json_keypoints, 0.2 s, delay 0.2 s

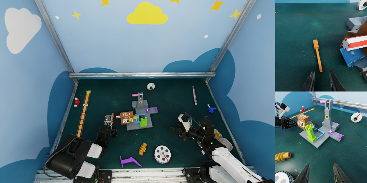R 244 -160 134, 57 73 -38, 75 -65 -11, 44. L 300 229 38, 85 -10 -52, -10 -99 3, 27. Camera -112 78 906, 63 -3 -78, -2 -100 2
{"right": {"points": [175.3, -246.8, 179.4, 219.8, -138.8, 137.1, 268.3, -180.6, 130.3]}, "left": {"points": [197.7, 241.1, 100.6, 297.3, 205.8, 39.1, 302.0, 252.7, 37.7]}}

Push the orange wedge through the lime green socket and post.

{"right": {"points": [188.5, -272.8, 208.2, 219.4, -157.6, 173.5, 274.6, -190.2, 173.7]}, "left": {"points": [206.3, 228.1, 100.5, 312.1, 209.6, 41.7, 308.8, 257.5, 40.4]}}
